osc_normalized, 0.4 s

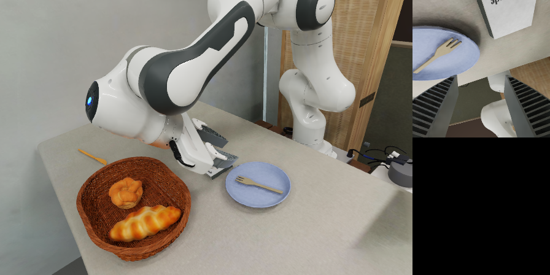R 400 -2 100, -73 6 -68, -29 -93 23, 61. Camera 745 412 514, -47 -69 -56, -78 62 -11

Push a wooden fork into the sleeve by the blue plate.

[-0.050, 0.211, -0.031, -0.172, -0.271, -0.298, -0.08]
